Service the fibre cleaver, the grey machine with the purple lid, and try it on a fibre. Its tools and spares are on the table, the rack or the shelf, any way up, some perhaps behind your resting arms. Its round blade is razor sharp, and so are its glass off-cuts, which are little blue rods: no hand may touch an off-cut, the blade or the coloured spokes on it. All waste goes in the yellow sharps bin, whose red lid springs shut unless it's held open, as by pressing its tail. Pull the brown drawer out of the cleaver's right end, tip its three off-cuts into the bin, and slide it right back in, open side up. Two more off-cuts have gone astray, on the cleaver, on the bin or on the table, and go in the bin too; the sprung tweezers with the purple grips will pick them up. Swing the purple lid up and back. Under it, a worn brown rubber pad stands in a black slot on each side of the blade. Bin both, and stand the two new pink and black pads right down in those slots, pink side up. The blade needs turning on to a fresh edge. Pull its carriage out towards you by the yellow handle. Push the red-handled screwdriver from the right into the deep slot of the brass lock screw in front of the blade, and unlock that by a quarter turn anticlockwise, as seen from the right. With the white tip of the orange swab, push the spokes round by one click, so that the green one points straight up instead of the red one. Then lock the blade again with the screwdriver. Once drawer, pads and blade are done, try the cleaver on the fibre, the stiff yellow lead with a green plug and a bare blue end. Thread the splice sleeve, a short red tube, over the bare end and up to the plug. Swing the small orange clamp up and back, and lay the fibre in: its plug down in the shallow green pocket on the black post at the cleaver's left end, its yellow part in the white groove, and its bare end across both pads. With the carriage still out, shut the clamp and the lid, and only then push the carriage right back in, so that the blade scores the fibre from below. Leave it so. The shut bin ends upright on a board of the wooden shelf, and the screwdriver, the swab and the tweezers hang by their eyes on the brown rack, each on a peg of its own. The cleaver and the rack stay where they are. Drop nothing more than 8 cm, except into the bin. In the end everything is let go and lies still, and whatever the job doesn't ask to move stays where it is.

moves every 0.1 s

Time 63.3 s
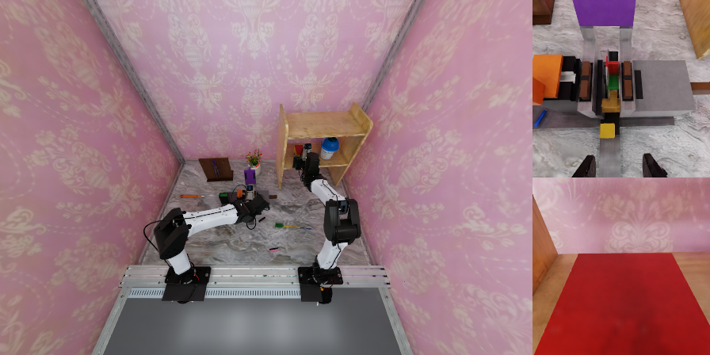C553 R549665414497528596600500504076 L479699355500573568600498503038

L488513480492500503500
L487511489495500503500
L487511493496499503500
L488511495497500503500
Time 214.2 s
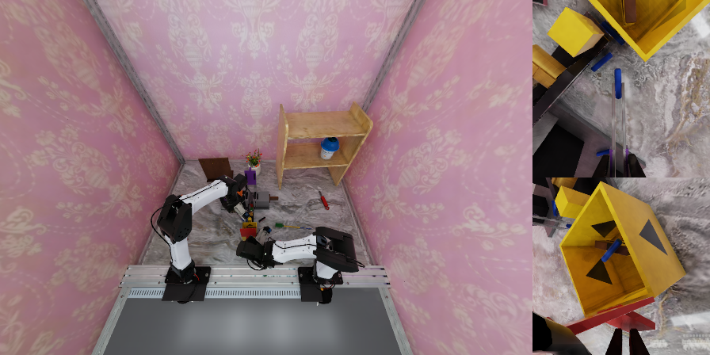C553 R474712310461574554566564460007 L455707351501600499432500427015

L487442495498478488500
L499445481498482491500
L509457468497488496500
L516471458496492501500
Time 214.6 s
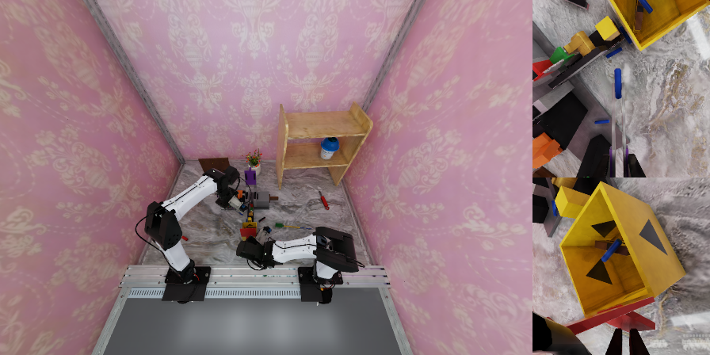C553 R474712310461574554566564460007 L454692347509600501445506417015

L514484467495495502500
L514494472498497504500
L513500478500499505500
L514503478502501506500
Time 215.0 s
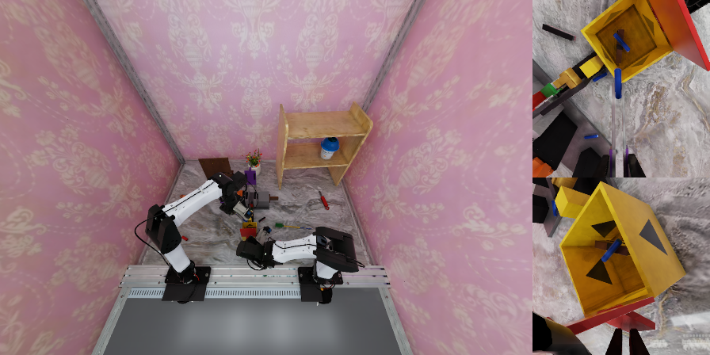C553 R474712310461574554566564460007 L460691338505600498444502417015

L512505478502502506500
L507505484502501506500
L502506492502499504500
L499507498502498503500
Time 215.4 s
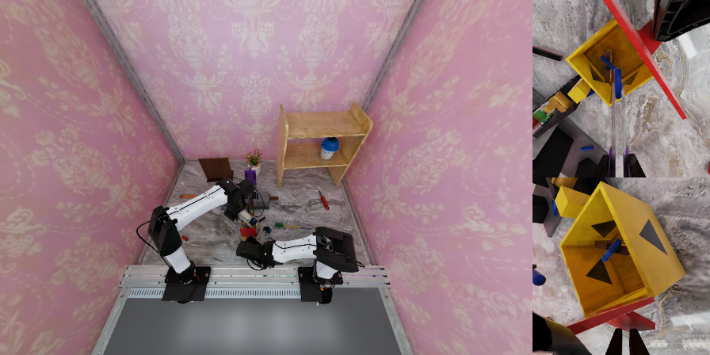C553 R474712310461574554566564460007 L463693333501600498441499419015

L497510500502498502500
L499510501
L500509502
L502508502
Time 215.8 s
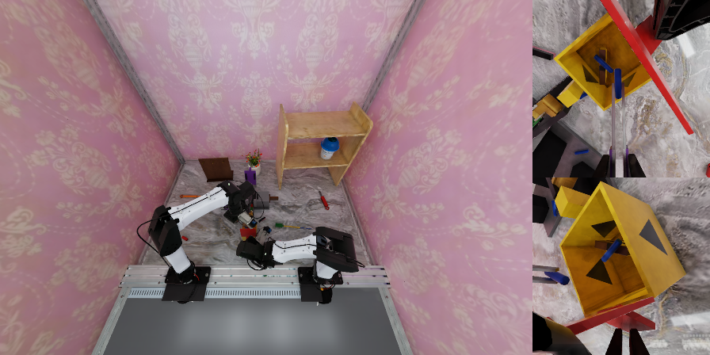C553 R474712310461574554566564460007 L463696332499600498442498418015

L502507502
L501505501
L501503502
L501501502
